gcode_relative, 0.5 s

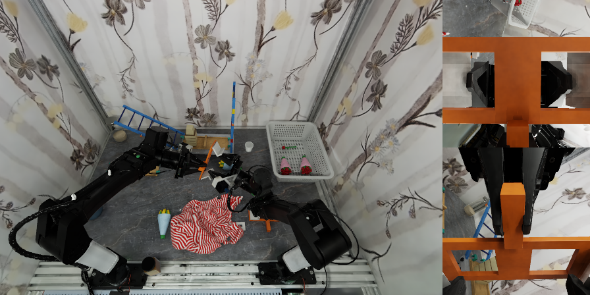R 322 -48 250, 51 85 14, 33 -34 88, 79. L 292 -2 277, -2 -94 -34, 34 -33 88, 14. Camera -123 -67 891, 63 0 -77, -1 -100 0

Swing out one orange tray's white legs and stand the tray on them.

T1 G91 G1 X-7.1 Y-13.9 Z-3.0 A0.3 B-0.3 C0.1 S94.8
T2 G91 G1 X-1.9 Y-0.9 Z0.2 A0.2 B0.0 C-0.5 S0.0
